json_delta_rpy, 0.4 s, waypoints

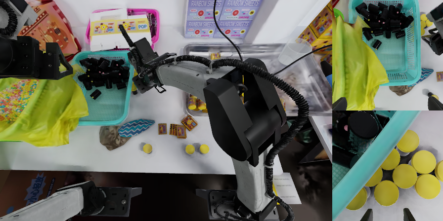R 432 110 55, 42 36 -83, 64 -76 0, 37. L 281 278 304, 47 0 -88, 0 -100 0, 94. Camera 57 0 554, 44 2 -90, 2 -100 -2

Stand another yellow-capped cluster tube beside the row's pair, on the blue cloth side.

{"right": {"position": {"x": 14.7, "y": 14.5, "z": -15.7}, "rotation": {"roll": 0.1, "pitch": -0.1, "yaw": 0.3}}, "left": {"position": {"x": 0.0, "y": -0.1, "z": 0.2}}}
